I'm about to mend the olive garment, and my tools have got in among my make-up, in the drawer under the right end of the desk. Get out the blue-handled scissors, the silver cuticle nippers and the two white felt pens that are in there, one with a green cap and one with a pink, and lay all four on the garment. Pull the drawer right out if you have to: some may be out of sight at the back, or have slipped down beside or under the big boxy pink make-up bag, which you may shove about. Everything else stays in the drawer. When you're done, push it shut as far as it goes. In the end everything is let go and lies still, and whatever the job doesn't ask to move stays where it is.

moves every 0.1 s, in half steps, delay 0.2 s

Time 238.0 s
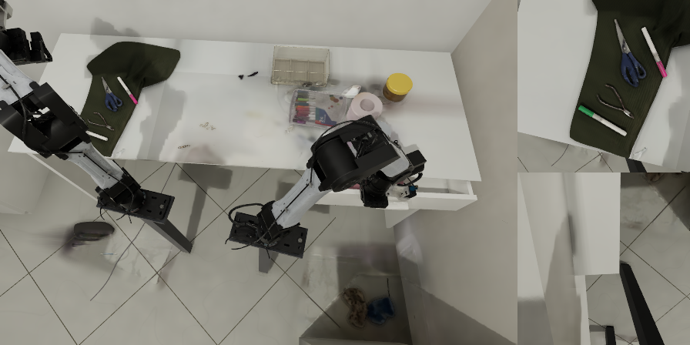C566 R583728327503600493494493400000 L363641385493590543598499519094

R525490561511500492500
R527490560510500490500
R527490560512502490500
R525490551512502490500
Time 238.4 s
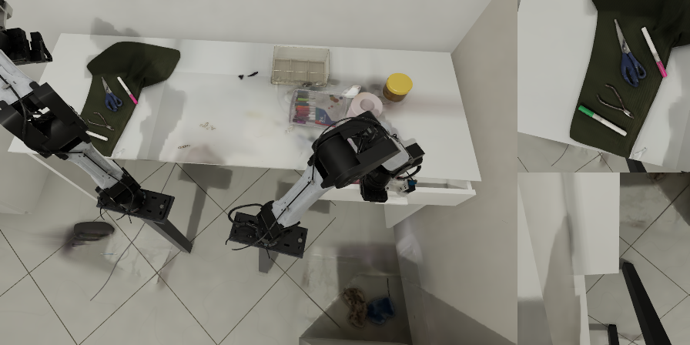C566 R583728332503600492494493400000 L363641385493590543598499519094

R526490542512502490500
R525490536510500490500
R524490534511500492500
R526490534511500492500
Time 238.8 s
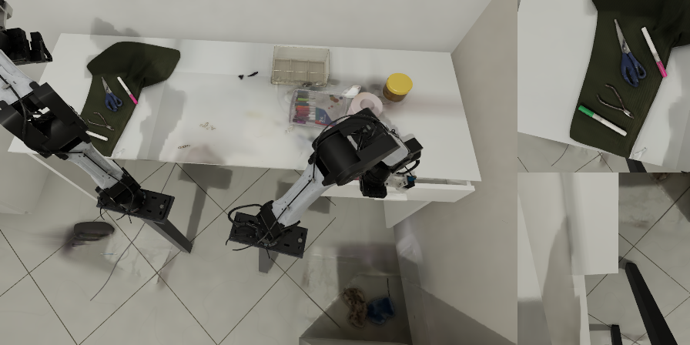C566 R584728334503600493494493400000 L363641385493590543598499519094

R526490532510500490500
R523490528510500490500
R518494521509500492500
R518494521511500492500
